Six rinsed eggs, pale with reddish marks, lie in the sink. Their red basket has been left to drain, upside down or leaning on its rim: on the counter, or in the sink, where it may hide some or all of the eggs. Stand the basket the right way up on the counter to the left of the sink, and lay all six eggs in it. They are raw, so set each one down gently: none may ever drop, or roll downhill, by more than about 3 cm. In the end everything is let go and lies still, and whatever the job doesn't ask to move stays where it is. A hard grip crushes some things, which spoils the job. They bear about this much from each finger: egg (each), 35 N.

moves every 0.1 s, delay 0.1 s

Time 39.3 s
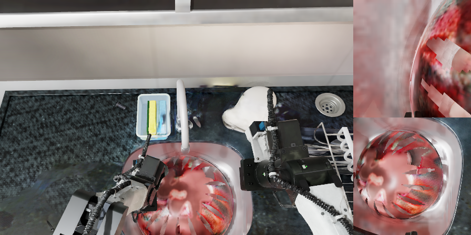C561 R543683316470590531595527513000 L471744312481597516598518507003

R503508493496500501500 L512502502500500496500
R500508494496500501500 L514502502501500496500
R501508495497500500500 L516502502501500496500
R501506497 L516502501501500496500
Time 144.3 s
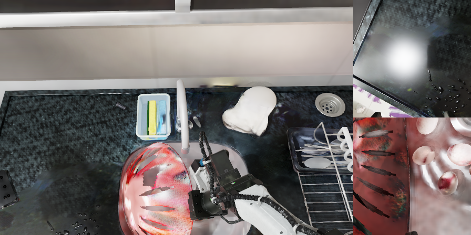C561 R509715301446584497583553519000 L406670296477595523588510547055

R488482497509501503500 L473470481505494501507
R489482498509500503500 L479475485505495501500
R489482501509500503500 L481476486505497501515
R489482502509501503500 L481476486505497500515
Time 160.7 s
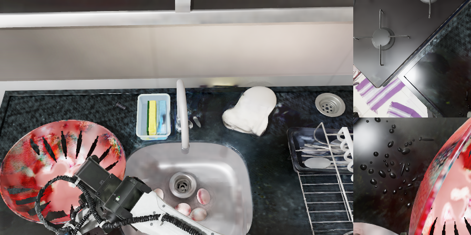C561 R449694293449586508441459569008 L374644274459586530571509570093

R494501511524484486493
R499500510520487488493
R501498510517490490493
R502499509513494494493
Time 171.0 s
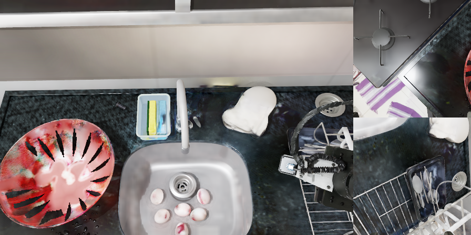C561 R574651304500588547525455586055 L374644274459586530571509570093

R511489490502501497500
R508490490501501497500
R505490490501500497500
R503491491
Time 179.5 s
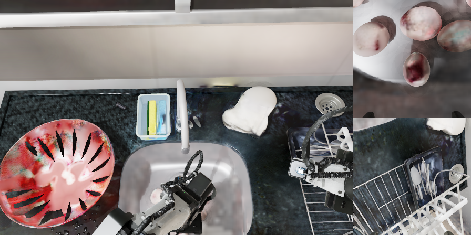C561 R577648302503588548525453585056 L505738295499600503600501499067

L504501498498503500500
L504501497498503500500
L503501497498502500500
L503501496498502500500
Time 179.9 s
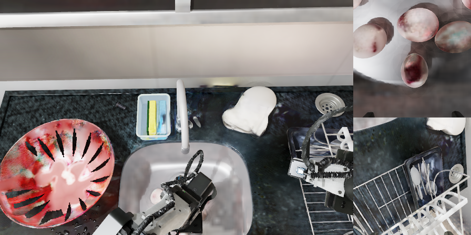C561 R577648302503588548525453585056 L505738295500600503600500498067

L501501496
L500500497
L499500498
L498500498
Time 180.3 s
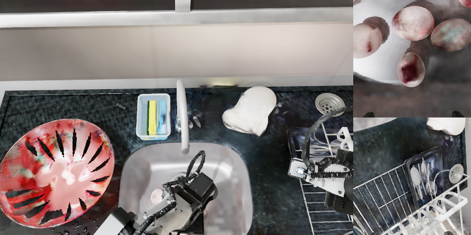C561 R577648302503588548525453585056 L506738295501600502600499497067

L498500497
L497500497
L497500497
L498500497
L498500498
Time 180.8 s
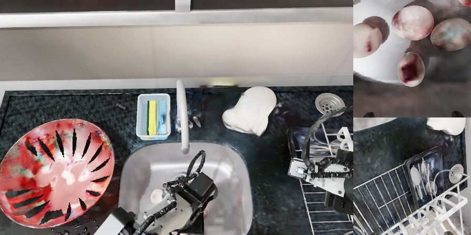C561 R577648302503588548525453585056 L506738295501600502600499496067

hold
hold
hold
L500514500
L500529500
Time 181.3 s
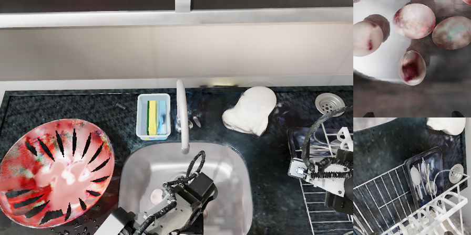C561 R577648302503588548525453585056 L506738294500600501600500496067

L501542500
L503548502
L504536503503500498500
L505530506504500497500
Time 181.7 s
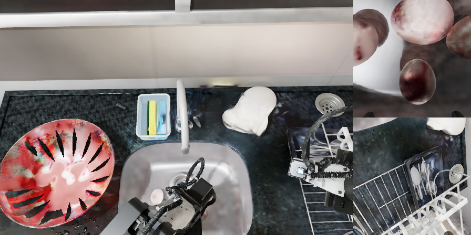C561 R577648302503588548525453585056 L505748293497600498600503496067

L506526507504499496500
L505525506504499497500
L504523505503499497500
L504515505503499497495
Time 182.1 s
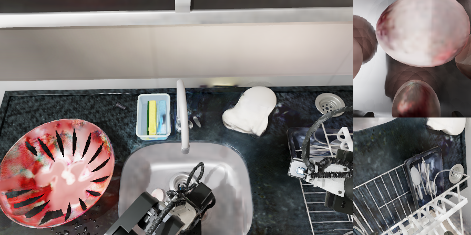C561 R577648302503588548525453585056 L505758293497600498600502496067

L504508505504499497495
L504504505504499497493
L503503504503499498493
L502503503502499498493
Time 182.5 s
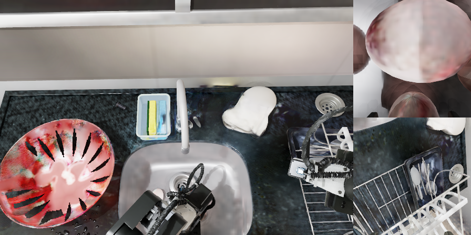C561 R577648302503588548525453585056 L506760294498600499600501496059

L501503502502499498493
L501503501502499499493
L500503500501499499493
L500501500501500500493
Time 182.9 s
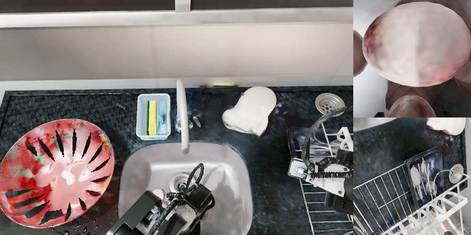C561 R577648302503588548525453585056 L506760294500600501600500496048

L500501500500500500493
L499501499500500500493
L499501499500500500493
L499500499500500500493
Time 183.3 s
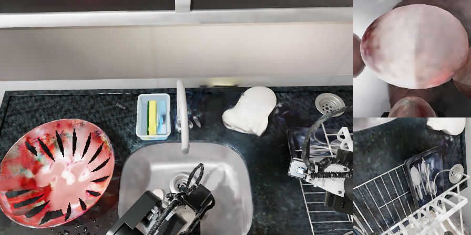C561 R577648302503588548525453585056 L506761294500600501600500496039

L499500499499500500495
L499500499499500500495
L499486499500500500506
L499472500
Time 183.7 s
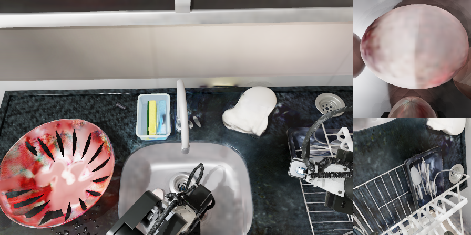C561 R577648302503588548525453585056 L506761294500600501600500496039

L497451499500501501500
L497430501501503500500
L492417501503505500500
L484415497503507501500
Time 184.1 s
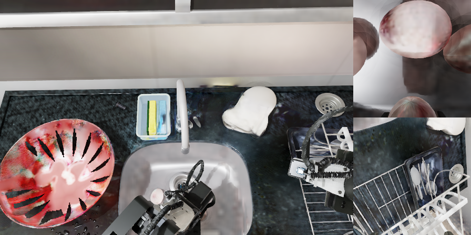C561 R577648302503588548525453585056 L506750294501600502600499496039

L471421492501509503500
L461427488500509505500
L452431491499509506500
L449431494500509507500
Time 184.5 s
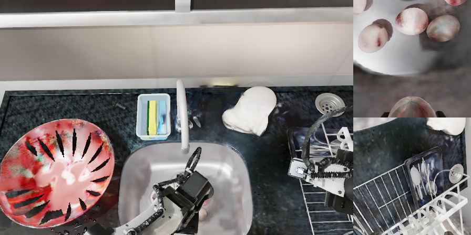C561 R577648302503588548525453585056 L503727294505600507599496489039

L449431497500510506500
L451428501500511505500
L454425506502511504500
L454424506502511503500
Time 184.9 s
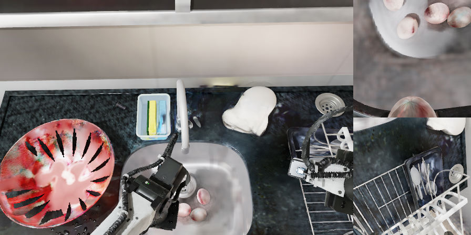C561 R577648302503588548525453585056 L489709295503600506599499484039

L452426503501512504500
L450428501500512504500
L445434501500513503500
L441439501500513503500
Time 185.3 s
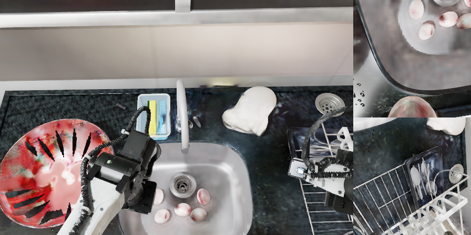C561 R577648302503588548525453585056 L476690301502600509598500478039

L443453500499513503500
L450465500499513502500
L455476501497513502500
L470485499497511502500
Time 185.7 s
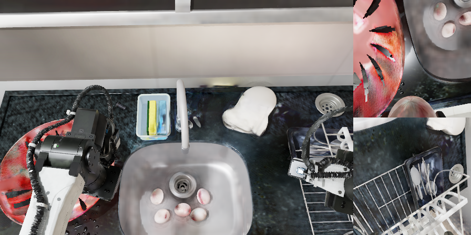C561 R577648302503588548525453585056 L459678305501599510596502472039

L471491502497510501500
L468496503498510501500
L461497509499510500500
L469495506500507500500
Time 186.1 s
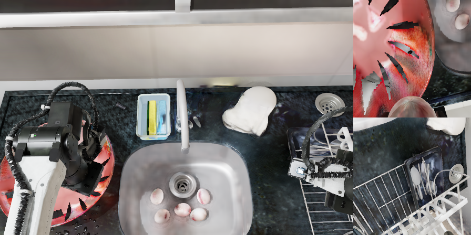C561 R577648302503588548525453585056 L450679307500600507594502466039

L472498508501508500500
L472501510502509500500
L466506514502509500500
L471503514504506500500
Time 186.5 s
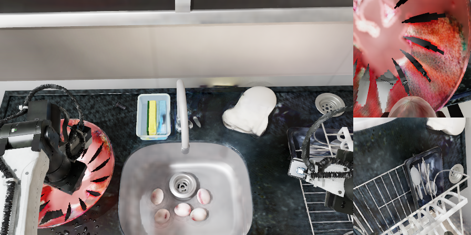C561 R577648302503588548525453585056 L439683308500600502592500462039

L472504516505507500500
L471505517505508501500
L465511518504508500500
L471507515504506500500
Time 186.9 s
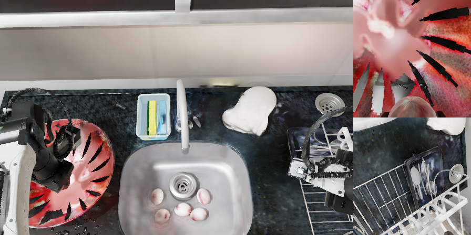C561 R577648302503588548525453585056 L430689311501600500591499458039

L471507516505506501500
L471508517506508501500
L466514518505508501500
L471509515504506501500
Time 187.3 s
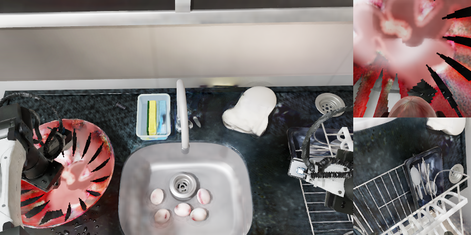C561 R577648302503588548525453585056 L422696313501600499589498455039

L475513514504507501500
L479516514504509501500
L481517514504509501500
L485522509503506501500
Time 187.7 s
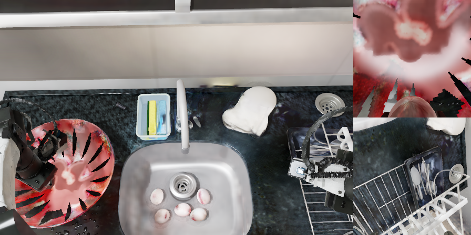C561 R577648302503588548525453585056 L415704316502600498587497450039

L490522505503504501500
L494520502503503501500
L494518503503502501500
L493514504503502501500
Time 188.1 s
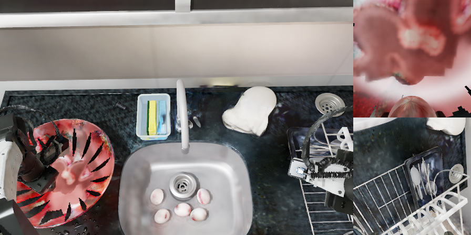C561 R577648302503588548525453585056 L414712316502600499585498448039

L493511505
L494509504
L494506502
L495505501
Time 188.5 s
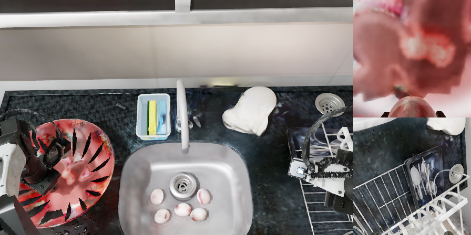C561 R577648302503588548525453585056 L414717317501600500585499447039

L495505501
L495506500
L495506499
L495503499
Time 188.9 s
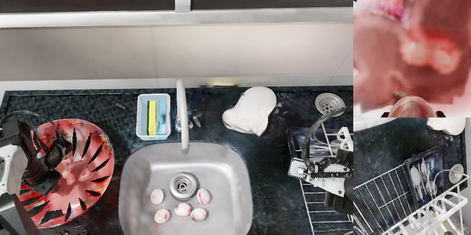C561 R577648302503588548525453585056 L413719317501600500585499447039

L495500500
L495499500
L495498500
L496498499
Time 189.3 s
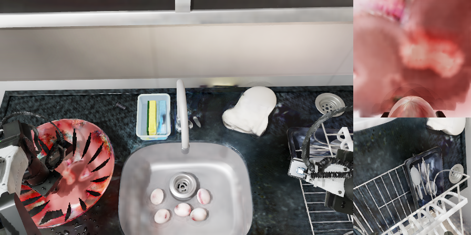C561 R577648302503588548525453585056 L413720318501600501585500447039

L497498499
hold
hold
hold
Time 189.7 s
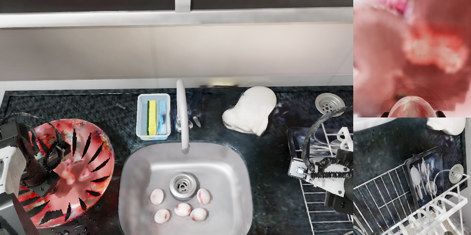C561 R577648302503588548525453585056 L412720317501600501584500446039

L501498501
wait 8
L500499501500500500514
L500499501500500500514
L500499501500499500508
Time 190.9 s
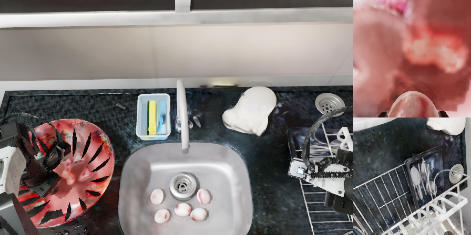C561 R577648302503588548525453585056 L412720317501600501584500446048

hold
hold
hold
L500485499
L500471499
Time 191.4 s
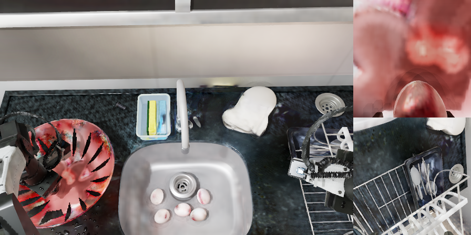C561 R577648302503588548525453585056 L412720318501600501584500446052

L506452499501498499500
L514439497502496498500
L533435495503495497500
L548433496505494496500
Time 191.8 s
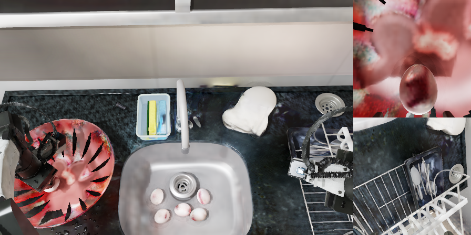C561 R577648302503588548525453585056 L412709319501600503586500448052

L564440497505495495500
L568447497504494495500
L560458495503493495500
L550466494503493496500
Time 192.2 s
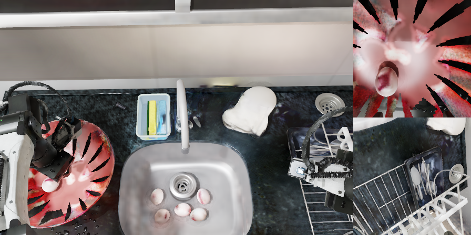C561 R577648302503588548525453585056 L431692321504600508587501450052

L543471494503492497500
L530476495503493498500
L533477497504494498506
L536478498505495498506
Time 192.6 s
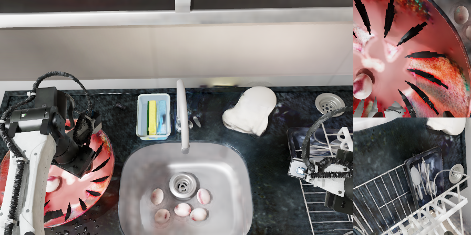C561 R577648302503588548525453585056 L444686321507599509589498454053

L543476498506495498500
L534478498506496498500
L534482498506495498500
L535487498505494498500
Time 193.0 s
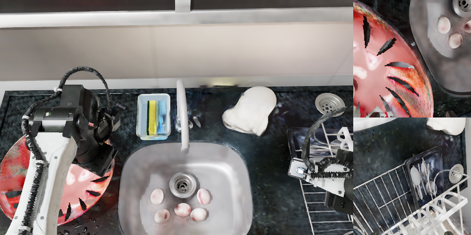C561 R577648302503588548525453585056 L456683321508599511589498455057

L541490498505494498500
L535491499505496499500
L531498499506495499505
L529506499506493498505
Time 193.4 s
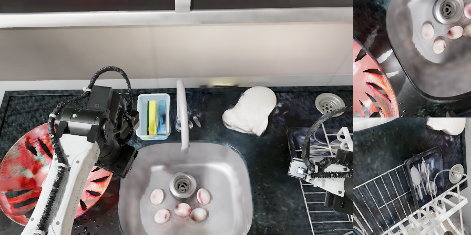C561 R577648302503588548525453585056 L469682319509599510590496457058

L533514499506493498500
L528511502507495499500
L523516505508494499500
L519522506508493498500
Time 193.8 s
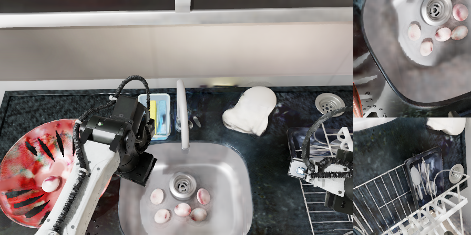C561 R577648302503588548525453585056 L478687317510599509592494460062

L519530504507493498500
L516522506508495498500
L513523510509496498500
L509528511508496498500
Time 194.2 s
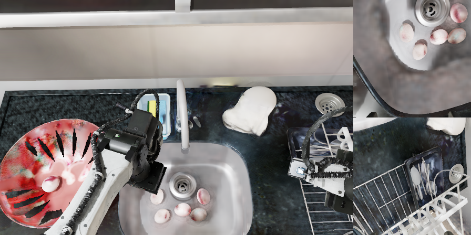C561 R577648302503588548525453585056 L483697314510599508593493465062

L508537508507496499500
L508530508507497499500
L507534510506498500500
L504539512506498500500
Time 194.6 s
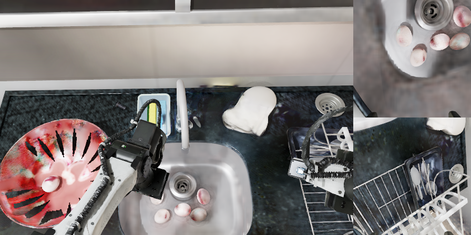C561 R577648302503588548525453585056 L485706314511599510594493468062

L502549510504497501500
L501542508504498502500
L502540511505498503500
L502538514506498504500
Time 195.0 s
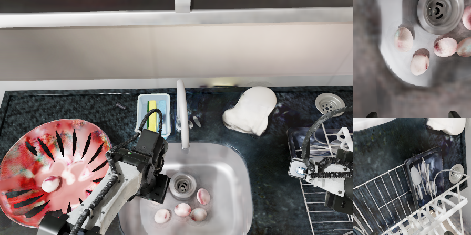C561 R577648302503588548525453585056 L485718314511599509595492470062

L501540512506498505500
L499539509505498506500
L498528508505499505500
L499522509506499504500
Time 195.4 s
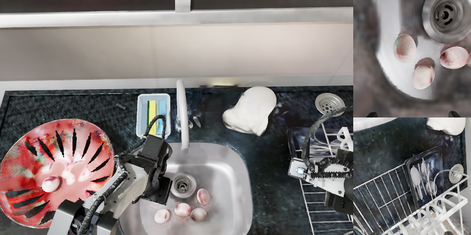C561 R577648302503588548525453585056 L486729316508599509596495471062

L499520508505499504500
L499521505504499505500
L498521503503499505500
L498519503504499505500
